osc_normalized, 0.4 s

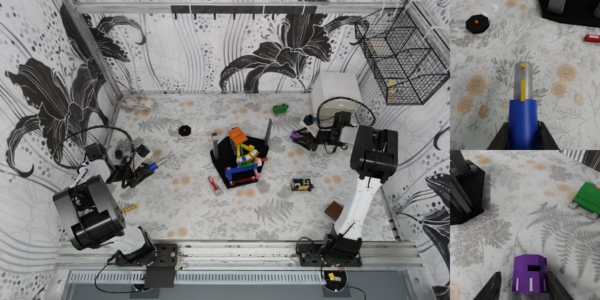R 472 -269 26, 40 77 -49, 88 -47 -3, 47. L 285 332 84, 45 -54 -71, -78 -63 -1, 26. Camera -125 39 903, 52 1 -86, 0 -100 -1

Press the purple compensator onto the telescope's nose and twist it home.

[0.002, 0.004, -0.001, 0.004, -0.012, 0.007, -0.05, 0.000, 0.000, 0.000, 0.000, 0.000, 0.000, 1.00]
